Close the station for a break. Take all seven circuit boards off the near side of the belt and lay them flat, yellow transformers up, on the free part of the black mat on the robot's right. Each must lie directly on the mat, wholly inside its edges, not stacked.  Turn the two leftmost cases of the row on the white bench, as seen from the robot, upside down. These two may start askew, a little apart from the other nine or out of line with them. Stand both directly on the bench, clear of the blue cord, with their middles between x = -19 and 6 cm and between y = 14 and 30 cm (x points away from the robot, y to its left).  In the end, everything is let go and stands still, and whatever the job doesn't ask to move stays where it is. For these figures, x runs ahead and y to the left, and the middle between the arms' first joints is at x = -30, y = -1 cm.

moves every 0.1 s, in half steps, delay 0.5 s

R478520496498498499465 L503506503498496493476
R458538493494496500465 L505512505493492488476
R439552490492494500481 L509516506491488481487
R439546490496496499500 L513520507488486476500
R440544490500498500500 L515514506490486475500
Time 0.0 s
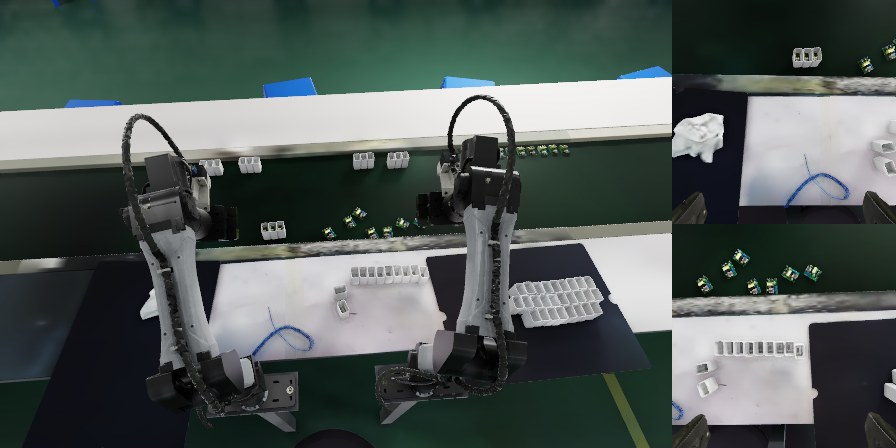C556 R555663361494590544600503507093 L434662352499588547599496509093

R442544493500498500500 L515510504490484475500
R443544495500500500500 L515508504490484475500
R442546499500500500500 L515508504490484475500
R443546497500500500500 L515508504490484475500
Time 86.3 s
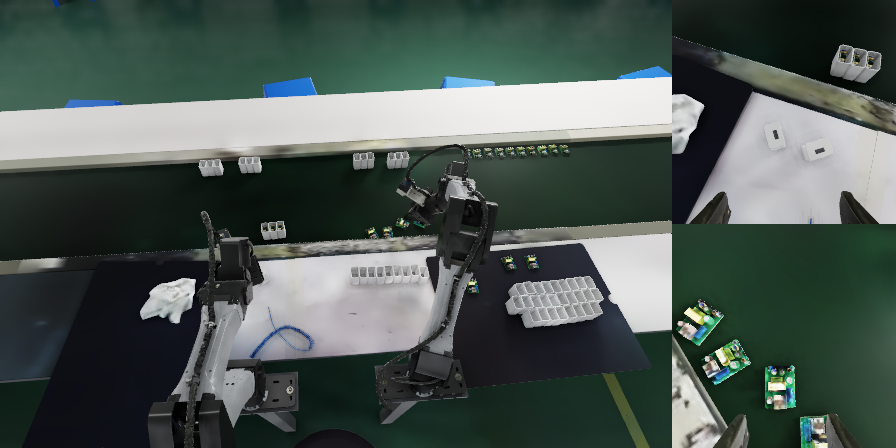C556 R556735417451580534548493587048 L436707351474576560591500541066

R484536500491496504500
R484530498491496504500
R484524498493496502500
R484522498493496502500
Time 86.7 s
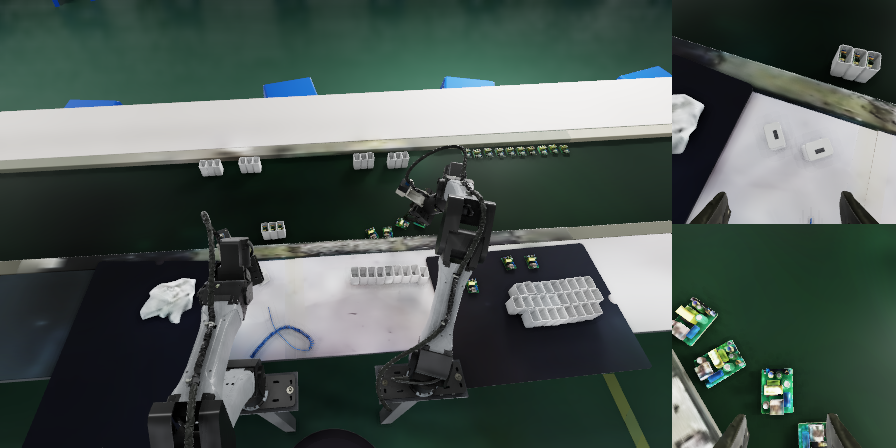C556 R556737417450580533548493588048 L436707351474576560591500541066

R484522498493496502500
R485522496493498502500
R485520494493498502500
R489514493493498502500
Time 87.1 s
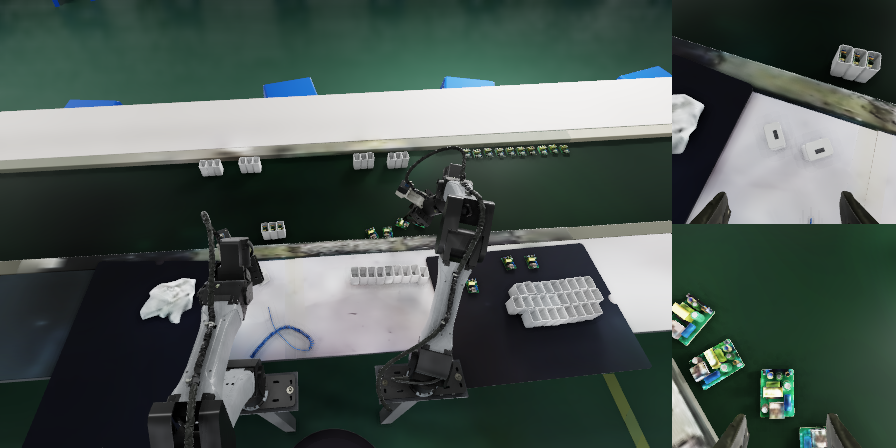C556 R556739418450580532547494588048 L436707351474576560591500541066

R497508497
hold
hold
hold
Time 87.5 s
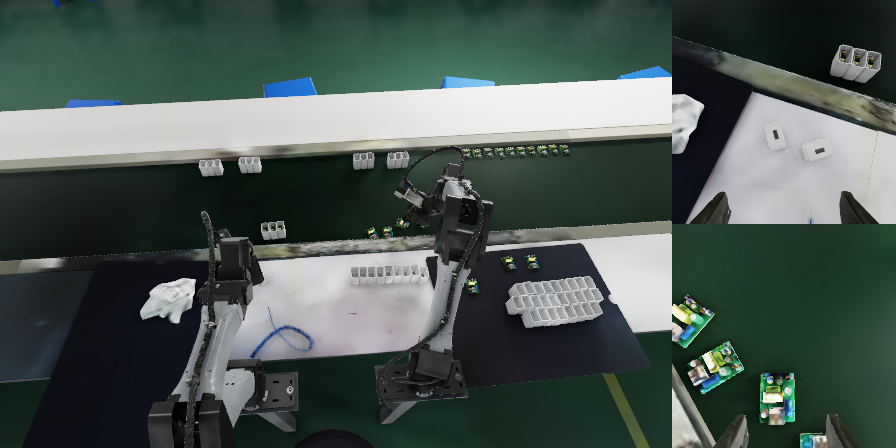C556 R555741418449581531546495588048 L436707351474576560591500541066

hold
hold
R499510496
R497522489
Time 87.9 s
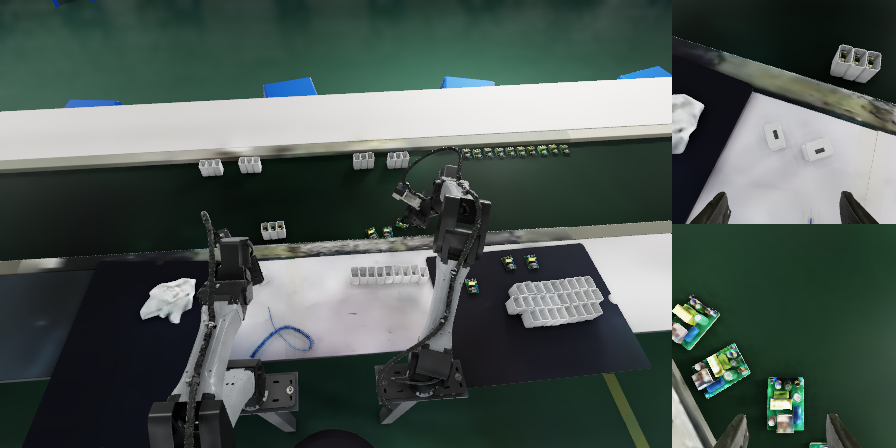C556 R553742417449581528546498589048 L436707351474576560591500541066

R497524487
R499530489498502499500
R499526498
R500526500498502499500
R499532496
R499534496494502500500
R500528500
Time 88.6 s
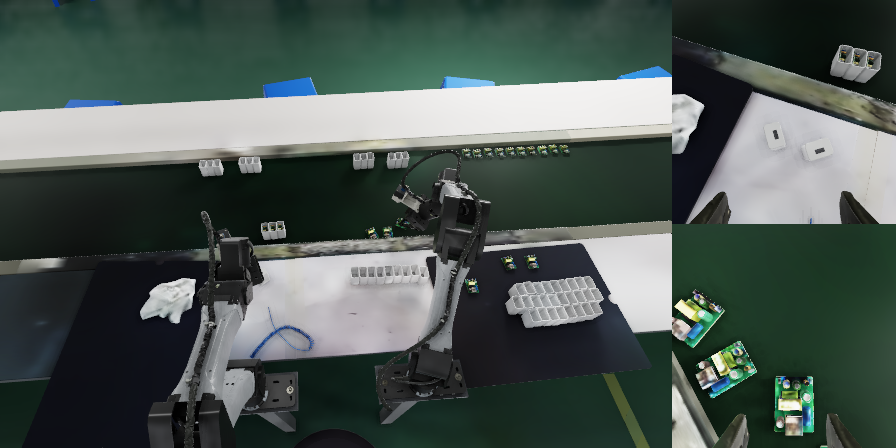C556 R553744416448581527546499589048 L436707351474576560591500541066

R501522504
R502518507498502499500
R502512509
R502508507
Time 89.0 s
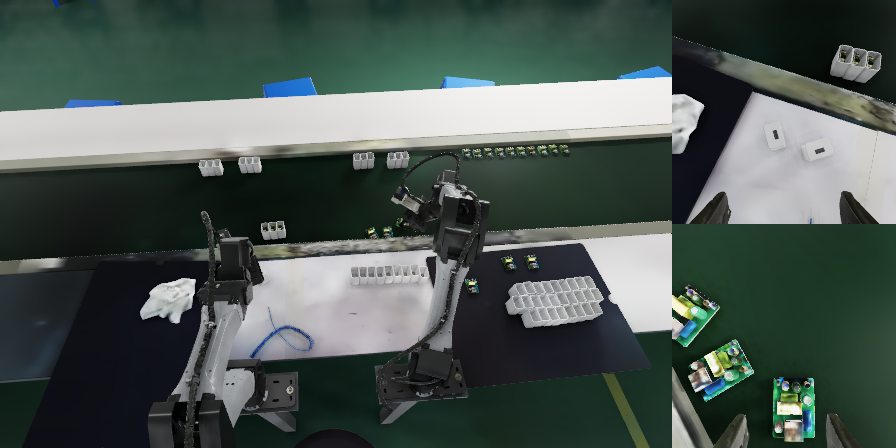C556 R553747416448581527546500589048 L436707351474576560591500541066

R501506502
R501504502
R501504502
R501504502
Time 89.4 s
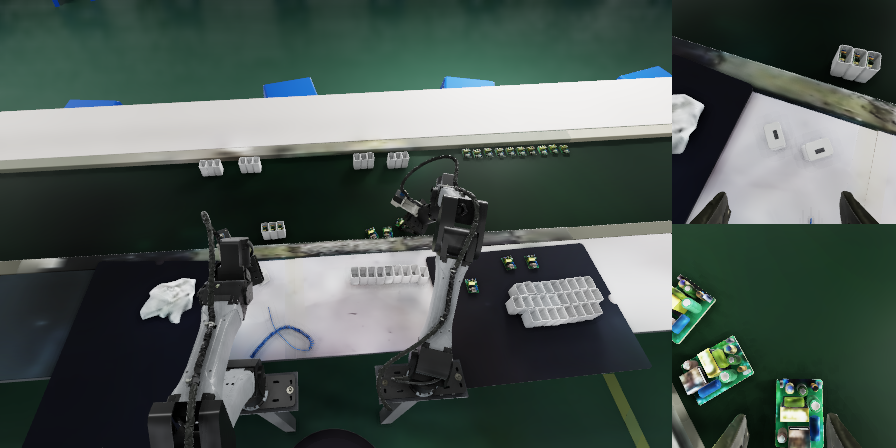C556 R553750416448581525546502589048 L436707351474576560591500541066

R501504502
R499504502
hold
hold
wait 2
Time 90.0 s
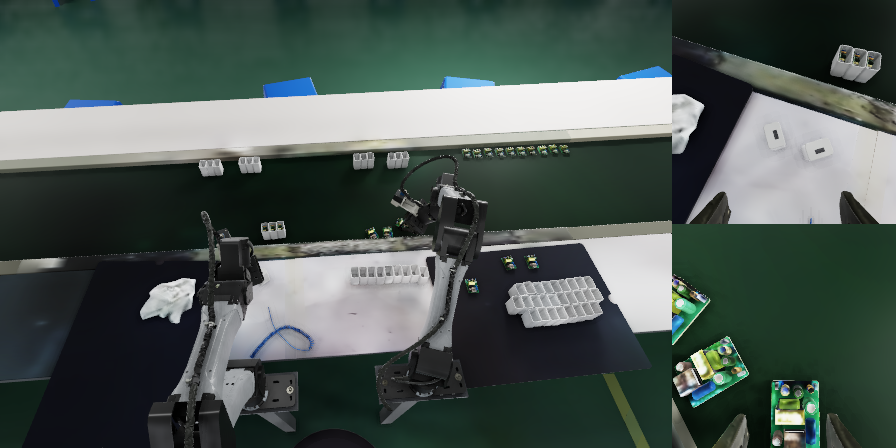C556 R553751416448581526546502589048 L436707351474576560591500541066

R500500500500498500460
R502500499500498500460
R502502499500500500471
R501502498500500500475
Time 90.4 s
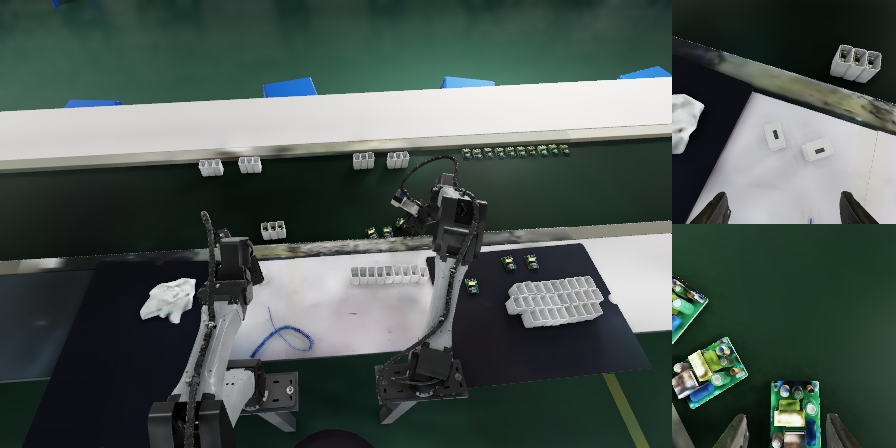C556 R553751416448581526547502588048 L436707351474576560591500541066

R501502496500500500475
R501502496500500500475
R502460501507500498490
R503420505516500496490
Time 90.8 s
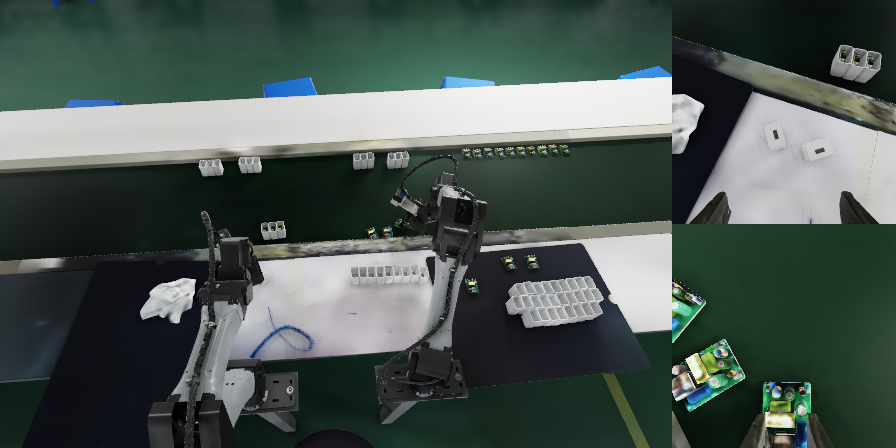C556 R553751417448581526547502588025 L436707351474576560591500541066

R508386492520502495490
R516356488524504494490
R540368482524512494490
R559400474520518495490
R578444463511524497490
R585468458507526498490
